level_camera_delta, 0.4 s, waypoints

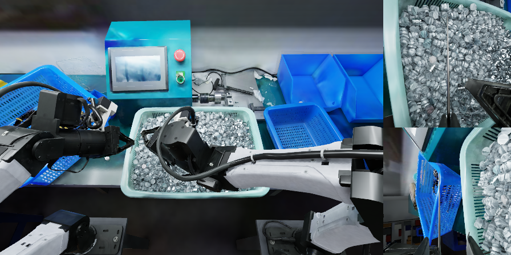R -123 464 269, -71 40 58, 44 90 -8, 34. L -175 461 249, 55 74 39, 83 -55 -11, 3. Camera 663, -1 84 54, 100 1 0

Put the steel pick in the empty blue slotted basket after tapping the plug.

R494487506501501504499 L500491504503500500497
